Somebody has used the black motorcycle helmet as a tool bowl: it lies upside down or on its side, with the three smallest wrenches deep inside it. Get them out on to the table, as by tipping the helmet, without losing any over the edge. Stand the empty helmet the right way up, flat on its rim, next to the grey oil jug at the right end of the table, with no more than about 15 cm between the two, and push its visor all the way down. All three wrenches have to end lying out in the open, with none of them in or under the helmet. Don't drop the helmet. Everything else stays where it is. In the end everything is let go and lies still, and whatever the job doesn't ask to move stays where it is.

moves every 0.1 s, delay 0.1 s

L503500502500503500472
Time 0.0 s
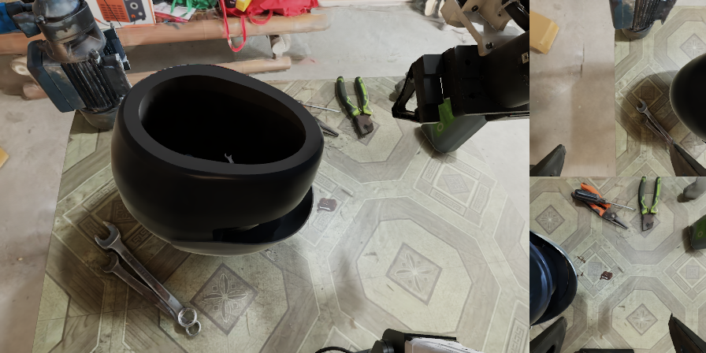C558 R556567315491589544598501517092 L421565291491587548598501517092

L506499504500507501472
L514497508501514502487
L520495512502521503500
L530492518504531503500
L537488522506538504500
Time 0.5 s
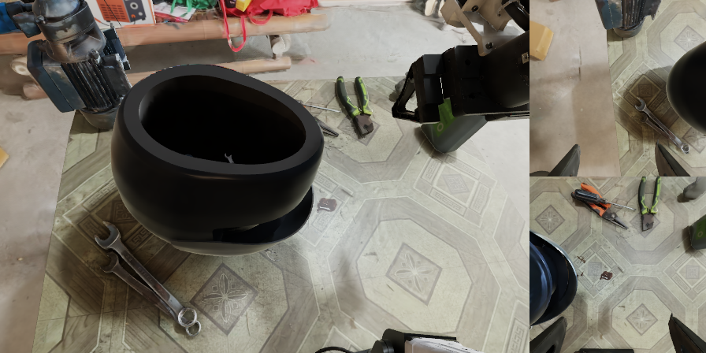C558 R556567315491589544598501517092 L424566293495588548600503504065

L543484526508543504500
L547481526510545504500
L549481526512547504500
L550482526512547504500
L551482526514547504500
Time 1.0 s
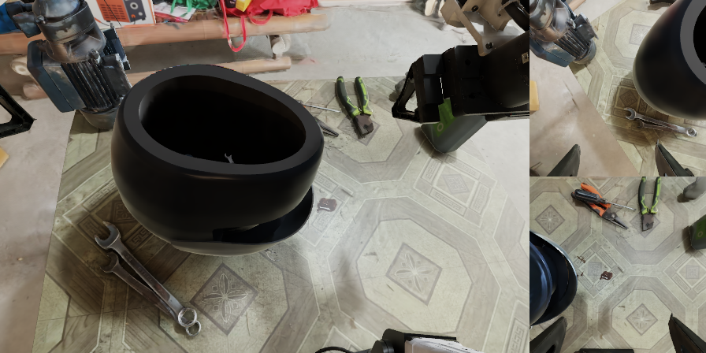C558 R556567315491589544598501517092 L440564303517585549588509454065

L552483526514547504500
L553483524516547503500
L553483524517547503500
L553484523519547502500
L553484522520546502500
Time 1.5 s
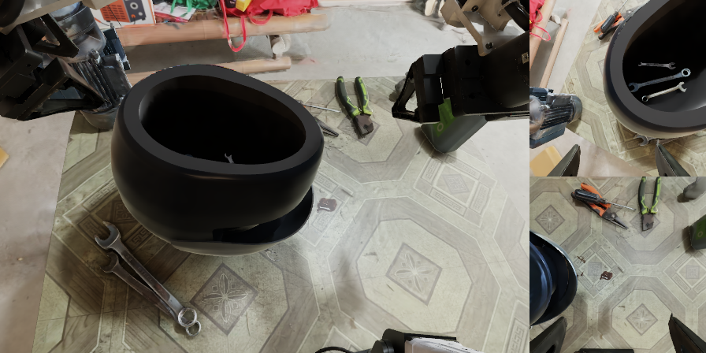C558 R556567315491589544598501517092 L456562313538581544553520418065

L552486521521546502500
L551487520523545501500
L546488517523541500500
L542489514522538500500
L535487511520532499500
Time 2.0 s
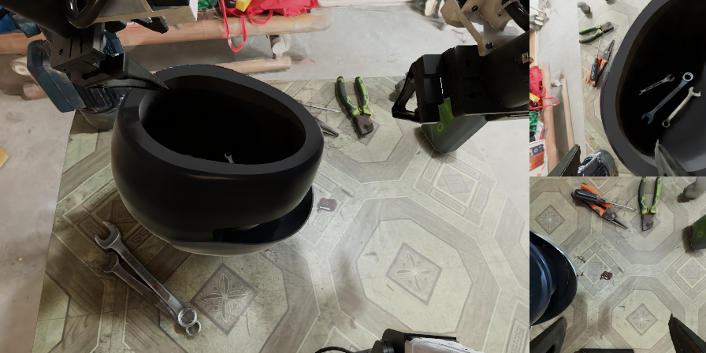C558 R556567315491589544598501517092 L476562324558574534498542409065

L530488508518527498500
L523489504514520497500
L518489501511515497500
L513488501508510497500
L510488501506506497500
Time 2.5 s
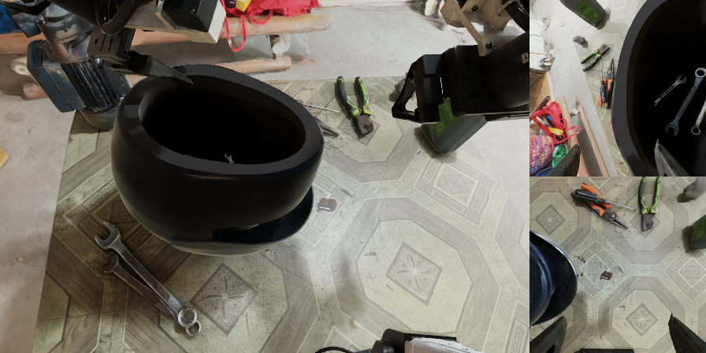C558 R556567315491589544598501517092 L484562327565571528475555420065

L508490500504504496500
L507491499503504496500
L507491499503503496500
L506492499502503496500
L505493499502502497500
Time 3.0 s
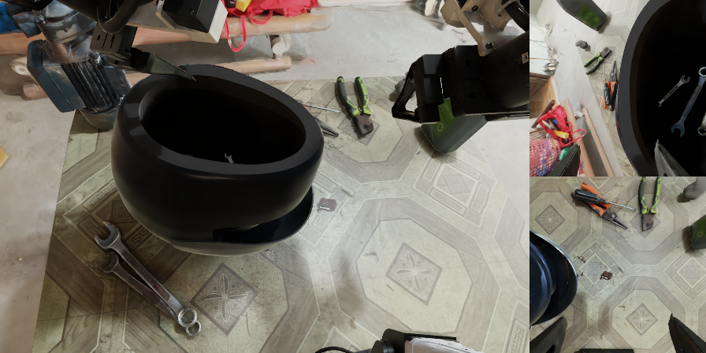C558 R556567315491589544598501517092 L485561327566569529473558423065

L504494499502502498500
L503496499
L501496500
L500498500
hold
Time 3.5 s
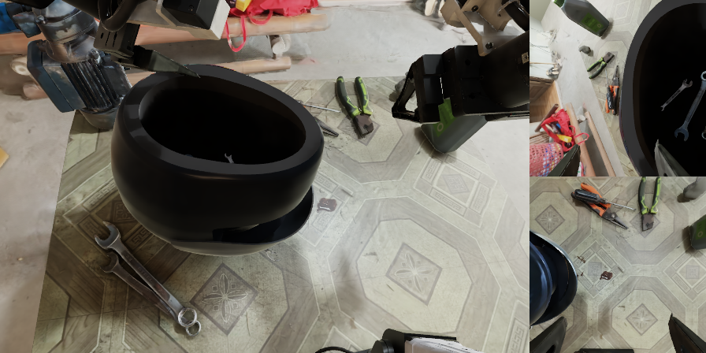C558 R556567315491589544598501517092 L486559327568567528473559424065

hold
hold
L500508504499497501500
L500516508498494502500
L506532506493493505500
L510538503490492508500
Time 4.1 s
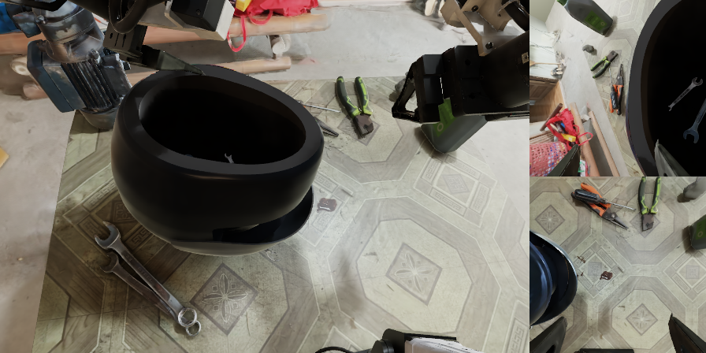C558 R556567315491589544598501517092 L487562330568567530474561425065

L513538503489492510500
L514538505488491512500
L509539508488491512500
L506539511489491512500
L499528509492492509460
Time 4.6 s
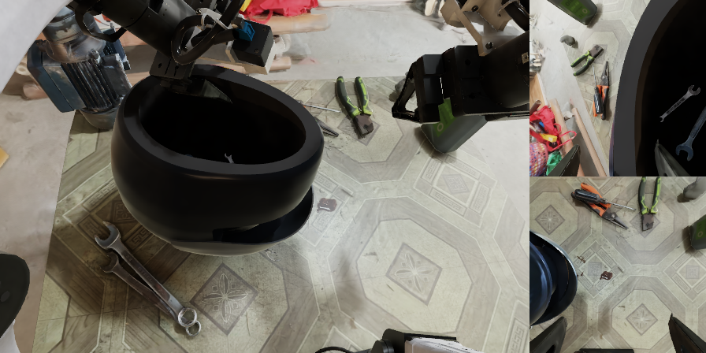C558 R556567315491589544598501517092 L495573331561575525471551419065

L496517507495493507460
L494512506497495506460
L493513506498496506471
L493513507498497505472
L492513507498497505472
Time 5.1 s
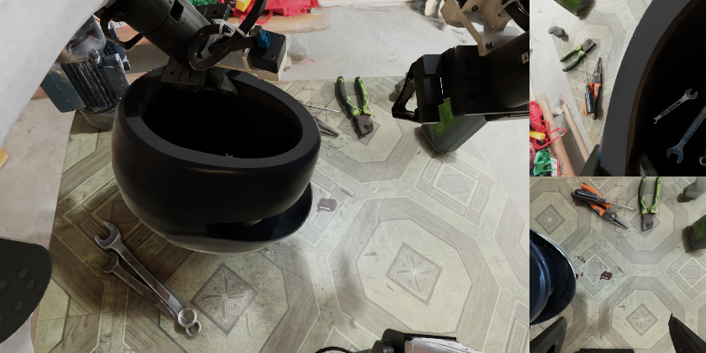C558 R556567315491589544598501517092 L497577331557579522472544415029

L493513508499497505490
L493513507499497505490
L493513507499497505490
L494512506499498504490
L495512505499498504490
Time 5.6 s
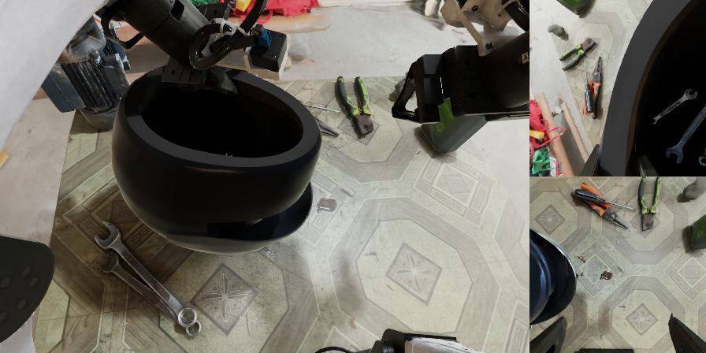C558 R556567315491589544598501517092 L497577331556579522473544414029

L496512504499499504490
L496512504499499504490
L496512504499499504490
L496512504499500504490
L496512504499500504490
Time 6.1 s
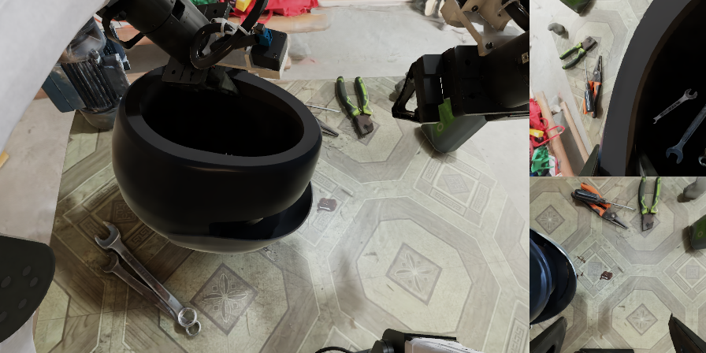C558 R556567315491589544598501517092 L497577332556580523474543414029

L496512503499500504490
L496511503499500504490
L496511503499500504490
L496511503500500504490
L496511503500500504490
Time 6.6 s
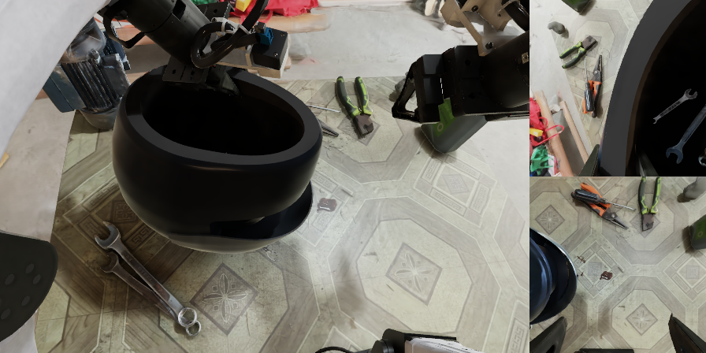C558 R556567315491589544598501517092 L497577332556580523474543414029

L495511502499500504490
L496507503499498502490
L496502504499495500490
L490502509498486500490
L484502514497479500490
L473504517495469500490
L462505519494462499490
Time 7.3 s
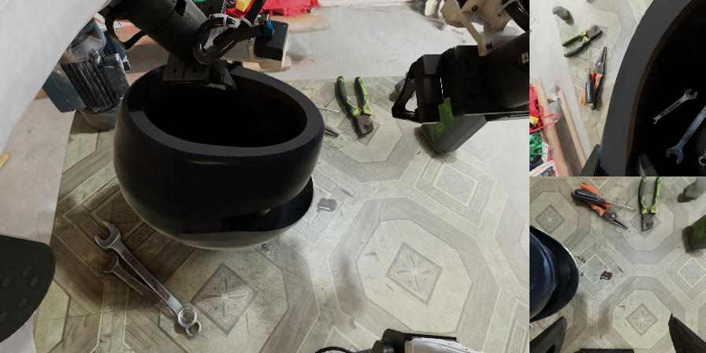C558 R556567315491589544598501517092 L495578335552581529486541410029

L450506518492455498490
L441508515490451498490
L432511508488448497490
L426513501487446496490
L432520488483447490490
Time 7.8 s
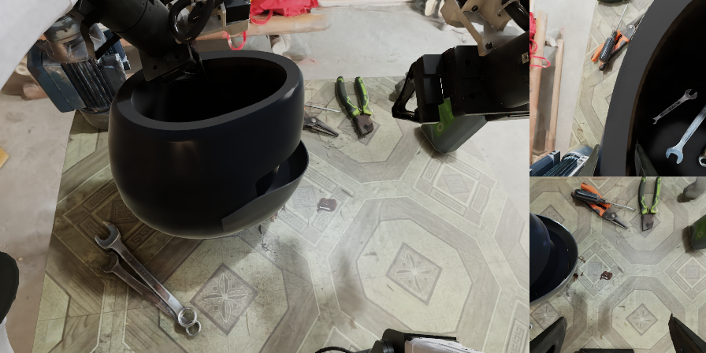C558 R556567315491589544598501517092 L479581342537582543539528412028

L442525477480448484490
L453530466480453482490
L464533460481458481490
L480533458483466481490
L493533460485473481490
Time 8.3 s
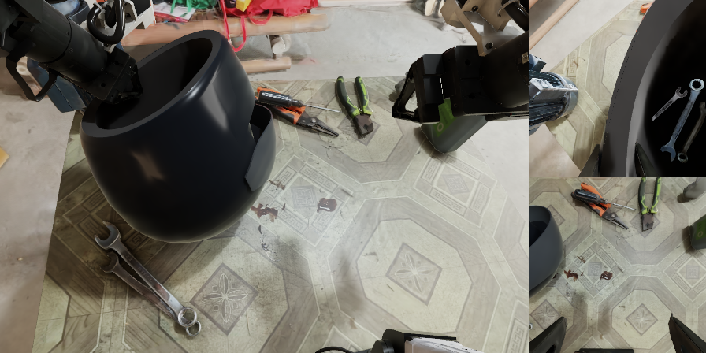C558 R556567315491589544598501517092 L454589337523585547588502453028

L508536465485481480490
L517542470485487477490
L530547476484494476490
L541553478483500475490
L551558479482504473490
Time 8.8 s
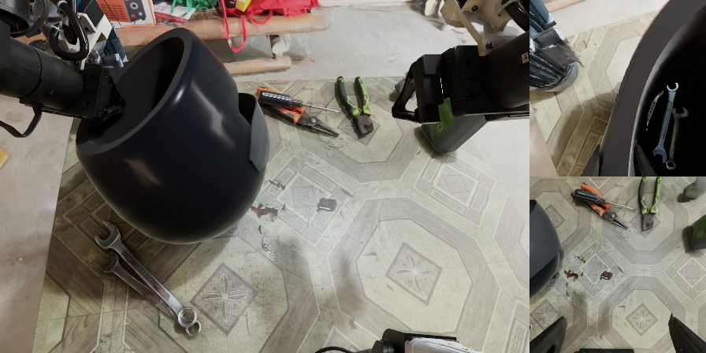C558 R556567315491589544598501517092 L450592332525582552596486476026

L500500500500500500490
L500500500500500500490
L497493497501502503490
L496493497501501503490
L496493497501501503490
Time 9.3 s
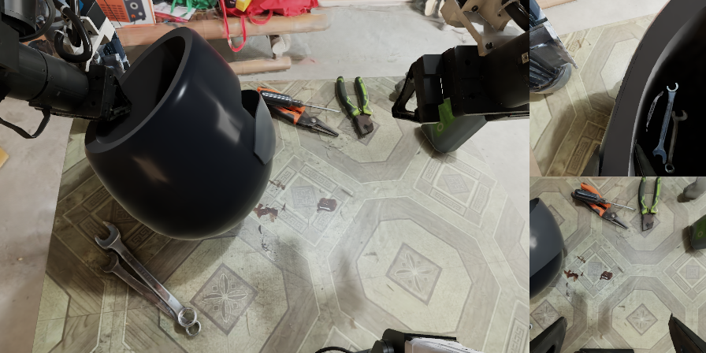C558 R556567315491589544598501517092 L451594333529581552595480477026

L497493497501502503490
L497493497501502503490
L497493497502502503490
L497493496502502503490
L497493496502502503490
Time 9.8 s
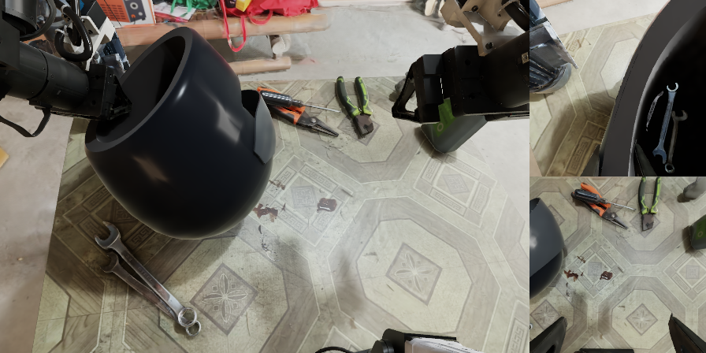C558 R556567315491589544598501517092 L451594334529581551595480478026

L497493496502502503490
L497494497502501503490
L497494497502501502490
L497494498
L497494498
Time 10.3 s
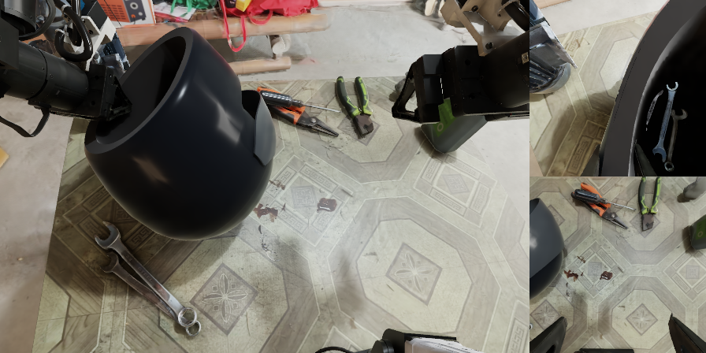C558 R556567315491589544598501517092 L451594333529581551595481476026

L497495499
L497496500
L497497501
L497498501
L497498501
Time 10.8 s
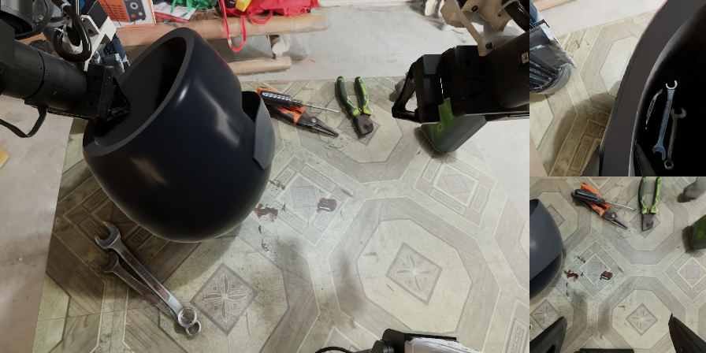C558 R556567315491589544598501517092 L451593332529581551595482474026

L497498501
L504499500500499497490
L510499499499500494490
L519502497498500490490
L528504495497501486490
L532509495496501483490
L536514495495500480490
L542521495493500476490
L549528495491501472490
L558535494488502469490
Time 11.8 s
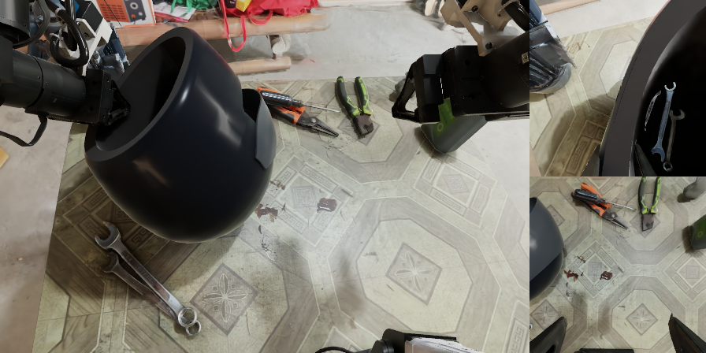C558 R556567315491589544598501517092 L452593332530578555595480477026

L564539490486503467490
L570541486484505466490
L574543483482507465490
L576544481481509465490
L577545480480510465490
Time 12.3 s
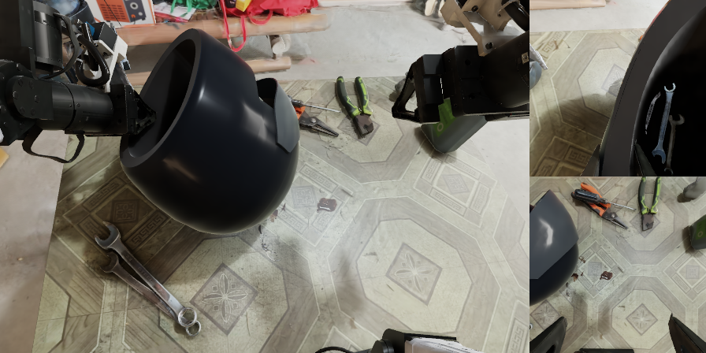C558 R556567315491589544598501517092 L461600334541569559591462481026

L579549477478511464490
L580552473476512464490
L579552470476512466490
L577550468476513468490
L573547466476513471490
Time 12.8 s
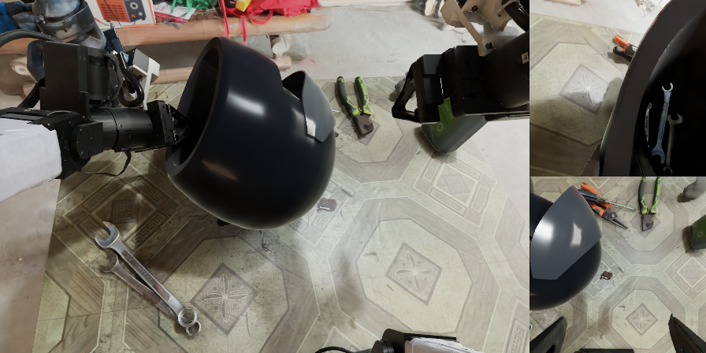C558 R556567315491589544598501517092 L476609337558557558578441480026

L500500500500500500490
L500500500500500500490
L498497497
L504501499500503499490
L505502499500503498490
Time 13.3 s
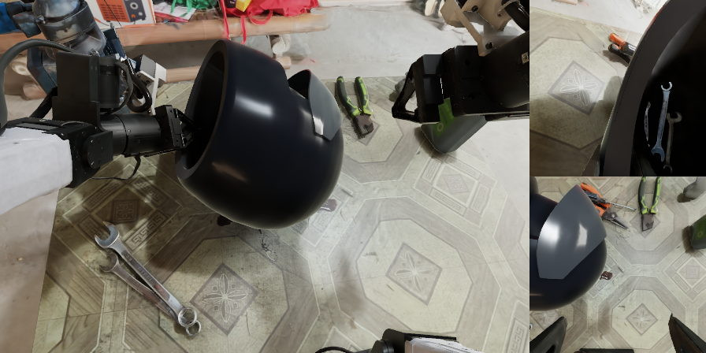C558 R556567315491589544598501517092 L478610336558556559578440480026

L505502499500503498490
L505502499500503498490
L505502499500503498490
L505502499500503498490
L505502498499502498490
L504503498499502498490
L504503498498501497490
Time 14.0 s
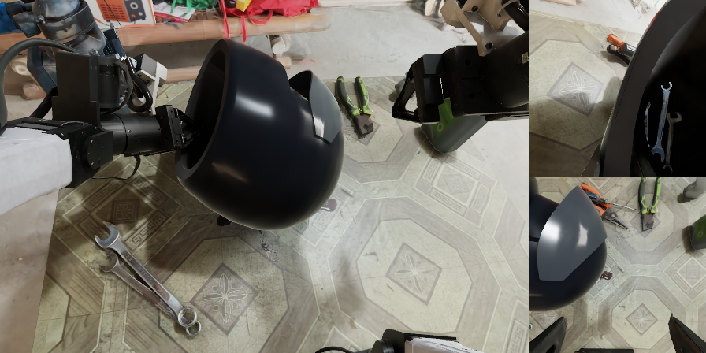C558 R556567315491589544598501517092 L478609337559556559578441479026

L503503498498501498490
L503503499498501498490
L503503499498500498490
L503501500498501496490
L502500501499501495490
L501501502499502492490
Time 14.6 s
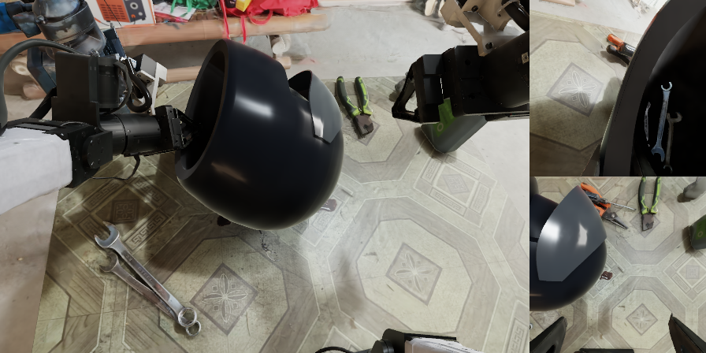C558 R556567315491589544598501517092 L478609337559555559577440478026

L500502503499503489490
L504509498496506486490
L510515493493508483490
L514518490491509482490
L519520487489509481490
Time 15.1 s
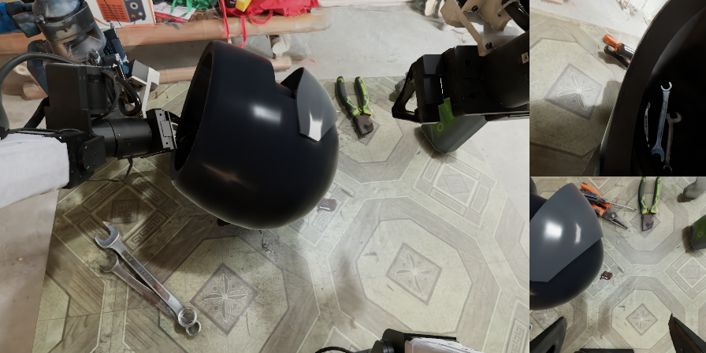C558 R556567315491589544598501517092 L476613338567547557569433474026

L522520485488509481490
L526520482488510482490
L530520480487510482490
L532520478487511482490
L534519476486511483490
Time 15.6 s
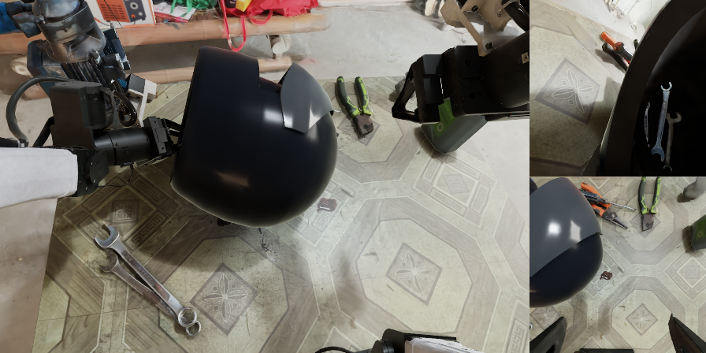C558 R556567315491589544598501517092 L476618340575538555558422475026

L537517474486512484490
L540513472487512487490
L544510471487513490490
L547509470488513492490
L547509469487513492490
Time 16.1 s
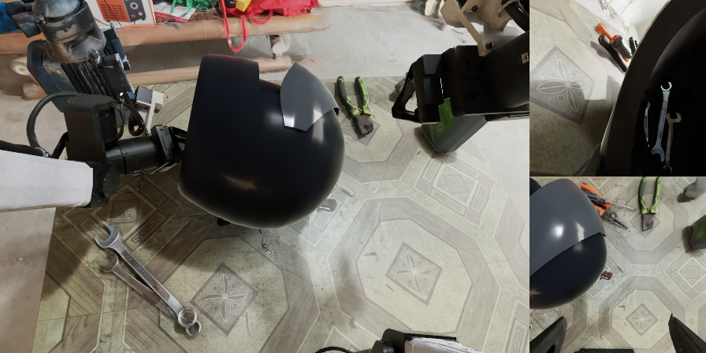C558 R556567315491589544598501517092 L480622339578533553551417477026

L546510469487512493490
L544510469486511493490
L543510469487510494490
L500500500500500500490
L500500500500500500490
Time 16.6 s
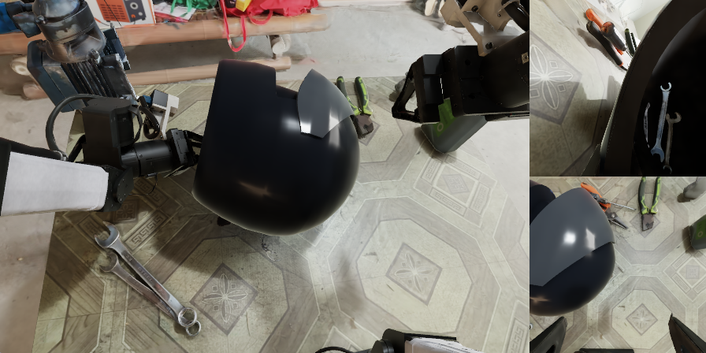C558 R556567315491589544598501517092 L487622337580533551549416477026

hold
hold
hold
hold
hold
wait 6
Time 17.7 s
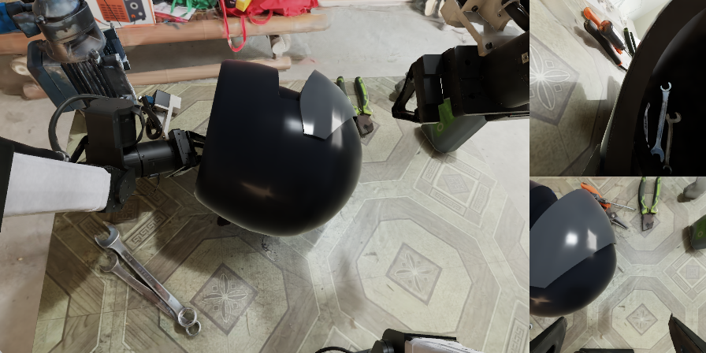C558 R556567314491589544598501517092 L487622337580533550549416476026

hold
hold
L505501495498502499490
L510502491497504498490
L519503486496506497490
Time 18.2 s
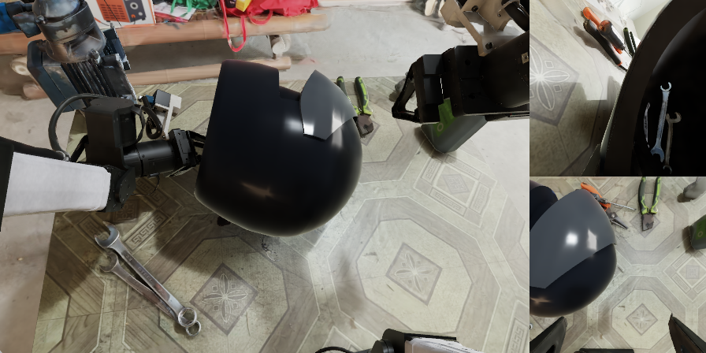C558 R556567315491589544598501517092 L487622337580533550549417476026

L527504480494507496490
L529505479493507496490
L534506477492507496490
L538507475491507496490
L540508474490506496490
L536508476490504496490
L530509479491502497490
L500500500500500500490
